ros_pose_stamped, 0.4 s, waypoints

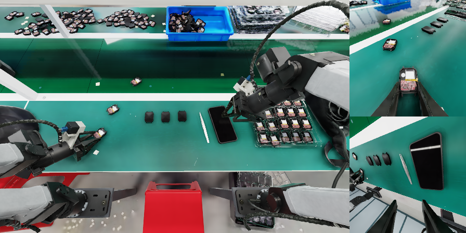R 260 -195 123, -3 45 -89, -12 -89 -44, 47. L 225 310 14, 60 -61 -52, -70 -71 2, 36. Camera 57 -2 562, 42 -1 -91, 0 -100 1
right_pose: {position: {x: 0.2599, y: -0.1953, z: 0.1235}, orientation: {x: -0.972, y: 0.057, z: 0.028, w: 0.228}}
right_gripper: {position: 0.0475}
left_pose: {position: {x: 0.2248, y: 0.3103, z: 0.0145}, orientation: {x: 0.809, y: -0.326, z: 0.450, w: 0.193}}
left_gripper: {position: 0.0362}

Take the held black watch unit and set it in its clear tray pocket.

right_pose: {position: {x: 0.2719, y: -0.1790, z: 0.1326}, orientation: {x: -0.975, y: 0.140, z: 0.008, w: 0.170}}
right_gripper: {position: 0.0482}
left_pose: {position: {x: 0.2269, y: 0.3054, z: 0.0560}, orientation: {x: 0.808, y: -0.328, z: 0.452, w: 0.187}}
left_gripper: {position: 0.0000}
